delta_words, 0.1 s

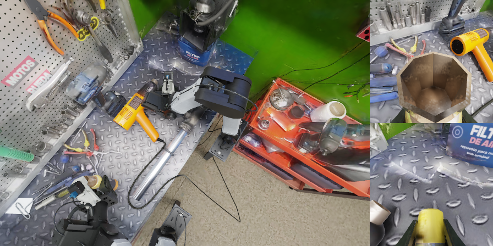R -70 770 395, -2 52 86, 100 3 0, 33. L -293 673 -15, -28 52 80, 90 -14 40, 46. Camera 804, 0 96 28, 100 0 0

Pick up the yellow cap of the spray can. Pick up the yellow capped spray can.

R right 7 up 5 away 4 tipaway 3 cw 1 tipright 3 close 23 L right 33 up 3 away 39 tipaway 9 cw 11 tipleft 8 close 26
